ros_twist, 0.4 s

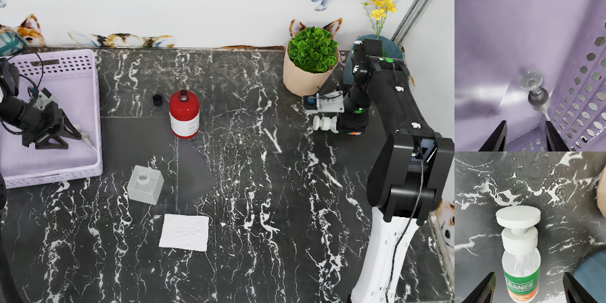R 500 -379 52, 17 -7 -98, 98 -11 18, 72. L 454 292 35, -1 -56 -83, 30 -79 53, 39. Camera -4 2 858, 45 -9 -89, -5 -100 7

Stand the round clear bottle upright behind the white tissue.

right_twist: {linear: {x: 0.001, y: 0.000, z: -0.002}, angular: {x: 0.00, y: -0.01, z: 0.00}}
right_gripper: {position: 0.071}
left_twist: {linear: {x: 0.000, y: 0.000, z: 0.000}, angular: {x: 0.00, y: 0.00, z: 0.00}}
left_gripper: {position: 0.040}
